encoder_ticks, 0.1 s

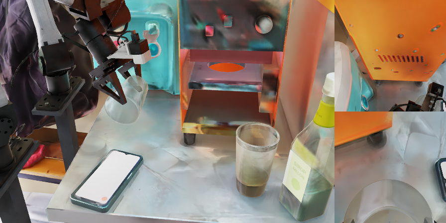R joints 52 88 60 -50 36 73, 254 8 111, 55 -22 -81, -40 -92 -2, 66. L joints -51 56 99 -84 -41 -30, 192 112 418, 86 -2 -50, -3 -100 -1, 92. Camera 437 -721 499, -12 85 -51, 99 12 -2
2645,3048,2727,1480,2454,2878,66,1467,2684,3172,1088,1585,1707,92

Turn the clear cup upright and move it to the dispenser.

2598,3082,2801,1348,2350,2986,64,1467,2684,3172,1088,1585,1707,92
